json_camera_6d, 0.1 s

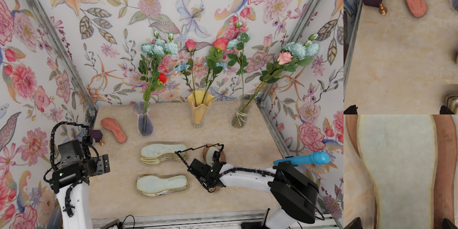R 193 294 860, 20 20 96, 93 27 -25, 79. L -306 201 707, -10 12 99, 98 -16 12, 80. Camera 883, -2 -65 -76
{"right": {"position": [0.193, 0.294, 0.860], "rotation": [0.306, -0.943, 0.133, 0.931, 0.268, -0.247], "gripper": 0.079}, "left": {"position": [-0.306, 0.201, 0.707], "rotation": [-0.174, -0.980, 0.102, 0.980, -0.162, 0.116], "gripper": 0.080}}

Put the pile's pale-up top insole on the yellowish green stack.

{"right": {"position": [0.193, 0.294, 0.860], "rotation": [0.307, -0.943, 0.132, 0.931, 0.268, -0.247], "gripper": 0.075}, "left": {"position": [-0.306, 0.201, 0.707], "rotation": [-0.174, -0.979, 0.102, 0.980, -0.162, 0.116], "gripper": 0.081}}
